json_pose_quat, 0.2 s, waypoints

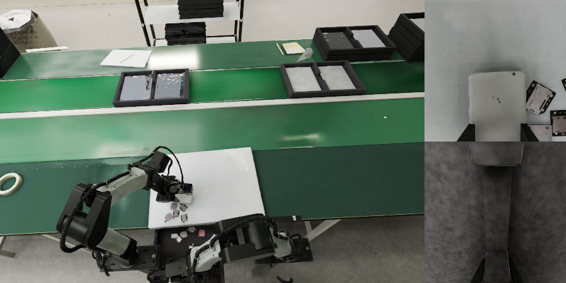R -48 22 -72, 0 -2 -100, 100 0 0, 18. L 219 109 42, -3 -43 -90, -99 16 -5, 39. Camera -149 -43 958, 57 0 -82, -4 -100 -3
{"right": {"position": [-0.048, 0.022, -0.072], "rotation": [0.005, 0.707, 0.707, -0.008], "gripper": 0.018}, "left": {"position": [0.219, 0.109, 0.042], "rotation": [0.153, 0.627, -0.747, 0.159], "gripper": 0.039}}

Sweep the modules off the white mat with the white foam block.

{"right": {"rotation": [0.008, 0.708, 0.706, -0.003], "gripper": 0.000}, "left": {"position": [0.179, 0.117, 0.032], "rotation": [0.161, 0.629, -0.748, 0.135], "gripper": 0.000}}
